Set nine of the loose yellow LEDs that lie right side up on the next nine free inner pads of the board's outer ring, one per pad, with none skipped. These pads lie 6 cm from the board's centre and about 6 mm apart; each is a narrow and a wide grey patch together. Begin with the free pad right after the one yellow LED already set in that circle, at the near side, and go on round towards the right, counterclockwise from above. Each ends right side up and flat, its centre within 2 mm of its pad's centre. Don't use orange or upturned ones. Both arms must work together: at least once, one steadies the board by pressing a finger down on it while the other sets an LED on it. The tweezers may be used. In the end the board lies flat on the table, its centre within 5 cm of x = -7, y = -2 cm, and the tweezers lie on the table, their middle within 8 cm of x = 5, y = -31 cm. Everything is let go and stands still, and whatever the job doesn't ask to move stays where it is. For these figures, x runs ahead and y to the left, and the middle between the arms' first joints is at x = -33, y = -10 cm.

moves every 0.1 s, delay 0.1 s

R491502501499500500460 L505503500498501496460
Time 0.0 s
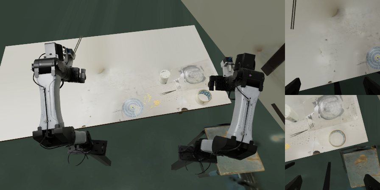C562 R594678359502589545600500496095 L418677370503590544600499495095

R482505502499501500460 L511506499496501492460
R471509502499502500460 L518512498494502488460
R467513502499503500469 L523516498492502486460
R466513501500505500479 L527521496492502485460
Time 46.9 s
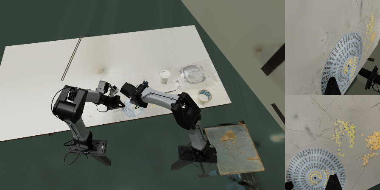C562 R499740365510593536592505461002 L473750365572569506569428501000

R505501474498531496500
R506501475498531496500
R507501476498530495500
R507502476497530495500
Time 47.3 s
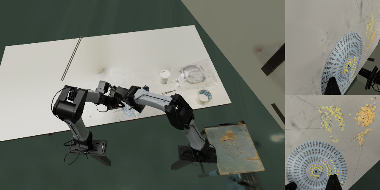C562 R497741360520593530578504437002 L473750365572569506569428501000

R506507477497522495500
R506511479498514496500
R506513481498507496500
R505510485499504496500
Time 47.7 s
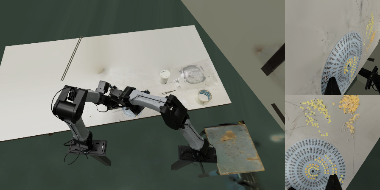C562 R496743356525594525566503425002 L473750365572569506569428501000

R506512487498502496500
R506514489498502496500
R506515489498501496500
R505515490499501496500
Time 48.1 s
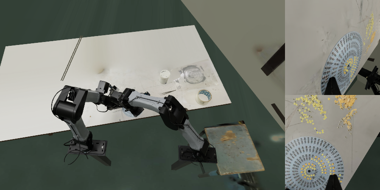C562 R496745355526594524565502424002 L473750365572569506569428501000

R505514490499500497500
R505513491499500497500
R505510492499500497500
R504507492499500497500
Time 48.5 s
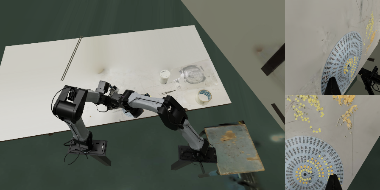C562 R496748354526593524565502424002 L473750365572569506569428501000

R505506492499500497500
R506505492499500496500
R506505491499500496500
R506505491499500496500
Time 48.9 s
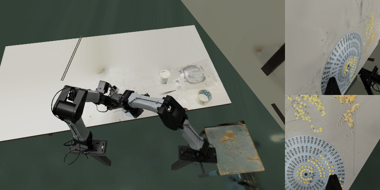C562 R495748354526594524565502424002 L473750365572569506569428501000

R506505492499500496500
R506503495499500497500
R505500498
R504499500
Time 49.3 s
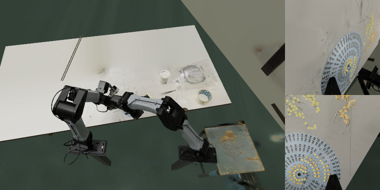C562 R496750352528593523565500424002 L473750365572569506569428501000

R503498501
R502498501
R501499501
R501499502
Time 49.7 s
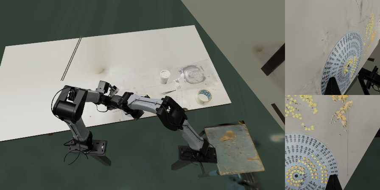C562 R497749352529593523565499424002 L473750365572569506569428501000

R500499502
R500499502
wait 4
R499500500
R498501499
R498502499
R499504500
R499505500
R499505500
R499506500
R499507500
R499507500
R499506500
R499506500
R499505500
R499505500
R499503500
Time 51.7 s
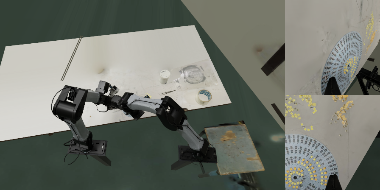C562 R497751352529593523565499424002 L473750365572569506569428501000

hold
hold
hold
hold
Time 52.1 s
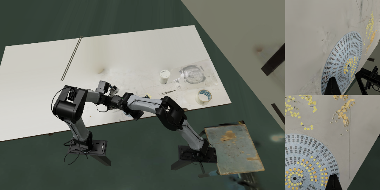C562 R497751352529593523565499424002 L473750365572569506569428501000

hold
R500499499500500500523
R499498499500500500523
R496485501502500504514
R493472503504500507500
R492464504505500509500
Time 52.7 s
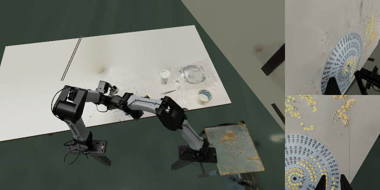C562 R497751352529593523565499424024 L473750365572569506569428501000

R490457504506500511500
R493462506505492509500
R496472507504484506500
R499482508502477503500
